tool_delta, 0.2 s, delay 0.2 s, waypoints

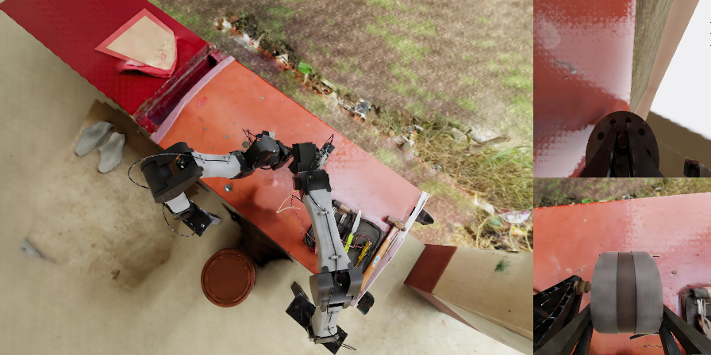R 154 774 229, 24 88 42, 77 9 -64, 74. L 101 811 303, 80 49 35, 37 -85 37, 15. Camera 894, 0 97 24, 100 0 0

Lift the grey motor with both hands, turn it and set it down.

R483496525498498495460 L514469507506509493485
